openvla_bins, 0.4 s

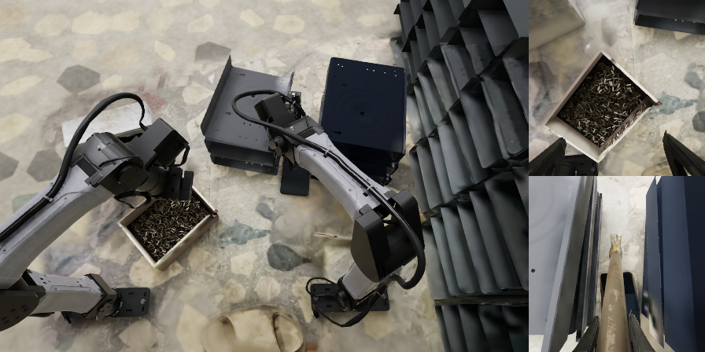R 75 -101 819, 17 -17 97, 98 10 -16, 25. L -221 26 698, 0 17 99, 100 7 -1, 90. Camera 875, 1 -40 -91

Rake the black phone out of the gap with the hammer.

121 162 113 128 130 127 0 128 128 128 128 128 128 254
